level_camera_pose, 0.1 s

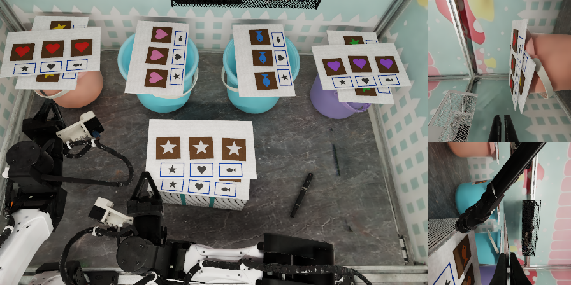R -120 665 215, -10 0 100, 3 -100 0, 3. L -351 634 376, -19 2 98, 0 100 -2, 0. Camera 873, 4 91 42, 100 -5 0
R470666304490500600503400500003 L412658344481502598500600498000

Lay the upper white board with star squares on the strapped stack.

R470670300493500600500400500000
